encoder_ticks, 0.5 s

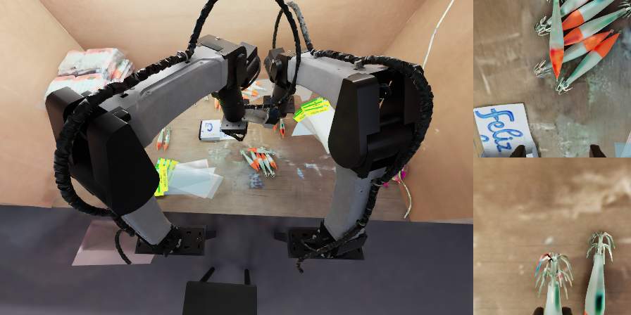R joints 17 123 97 -58 2 18, 420 -109 50, 12 -1 -99, -3 -100 0, 13. L joints -31 110 96 -73 9 66, 307 15 128, -3 -16 -99, -99 12 1, 42. Camera 29 6 568, 40 4 -91, 2 -100 -4
2240,3443,3153,1388,2075,2257,13,1698,3296,3138,1216,2147,2796,42

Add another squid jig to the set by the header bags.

2228,3444,3111,1431,2073,2240,0,1698,3296,3138,1216,2147,2796,43
